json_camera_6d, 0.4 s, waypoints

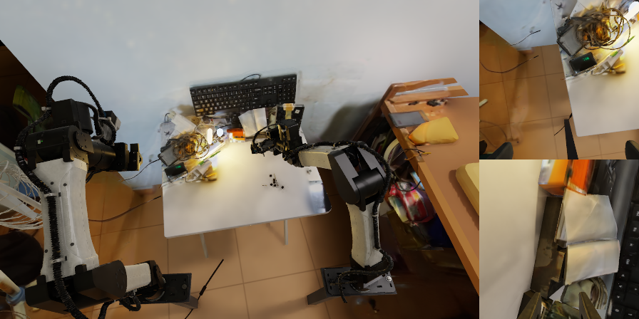R 122 -99 1015, -33 -35 88, -24 -87 -44, 33. L -317 4 667, 2 11 99, 100 -5 -1, 94. Camera 848, -2 -56 -83
{"right": {"position": [0.122, -0.099, 1.015], "rotation": [-0.913, 0.354, -0.202, -0.238, -0.866, -0.440], "gripper": 0.033}, "left": {"position": [-0.317, 0.004, 0.667], "rotation": [-0.053, -0.993, 0.109, 0.998, -0.055, -0.012], "gripper": 0.094}}

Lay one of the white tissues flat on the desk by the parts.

{"right": {"position": [0.112, -0.114, 1.043], "rotation": [-0.913, 0.353, -0.203, -0.238, -0.867, -0.437], "gripper": 0.033}, "left": {"position": [-0.317, 0.004, 0.667], "rotation": [-0.053, -0.993, 0.109, 0.998, -0.055, -0.012], "gripper": 0.094}}
